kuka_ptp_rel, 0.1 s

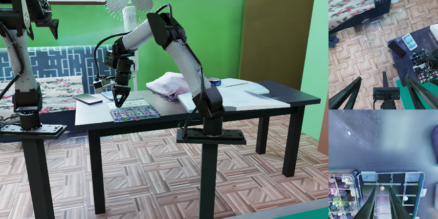R joints 51 130 104 -58 -10 -62, 267 64 17, -8 18 -98, 92 39 -1, 25. L joints 13 78 98 -85 7 11, 273 355 296, 45 -2 -89, 1 -100 3, 92. Camera -906 -213 393, 95 7 -32, 7 -100 0

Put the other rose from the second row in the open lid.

R: PTP_REL {A1 -0.07, A2 -0.07, A3 0.08, A4 -0.10, A5 -0.07, A6 -0.08}
R: GRIP(26.1)
